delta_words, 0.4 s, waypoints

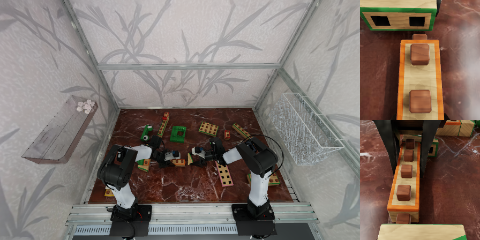R 63 854 398, -93 38 1, 0 -3 100, 63. L -46 867 379, 70 72 0, 1 0 -100, 31. Camera 886, -1 77 64, 100 1 0

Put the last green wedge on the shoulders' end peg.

R left 4 down 7 near 4 tipnear 1 tipright 1 close 42 L left 5 down 12 near 6 tipnear 2 tipleft 2 close 31
